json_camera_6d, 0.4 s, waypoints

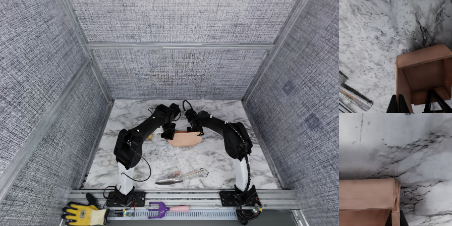R 166 165 977, 0 57 82, 100 -5 4, 5. L 7 153 860, 15 66 74, 25 -75 62, 3. Camera 881, 0 -64 -77
{"right": {"position": [0.166, 0.165, 0.977], "rotation": [-0.063, -0.818, 0.572, 0.998, -0.051, 0.037], "gripper": 0.005}, "left": {"position": [0.007, 0.153, 0.860], "rotation": [-0.957, -0.090, 0.274, 0.247, -0.745, 0.619], "gripper": 0.003}}

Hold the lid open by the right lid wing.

{"right": {"position": [0.166, 0.165, 0.977], "rotation": [-0.064, -0.818, 0.572, 0.998, -0.051, 0.040], "gripper": 0.005}, "left": {"position": [0.008, 0.151, 0.852], "rotation": [-0.957, -0.100, 0.272, 0.246, -0.777, 0.580], "gripper": 0.001}}
